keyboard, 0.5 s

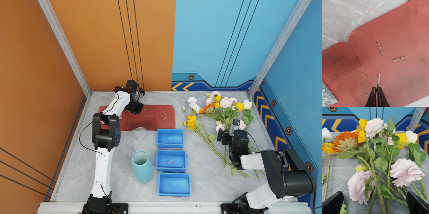R 370 817 499, 14 41 90, 99 -6 -13, 94. L -150 838 649, 13 96 26, 89 0 -45, 3. Camera 900, 0 77 63, 100 1 0

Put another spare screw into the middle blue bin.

L> r5 w1 x3
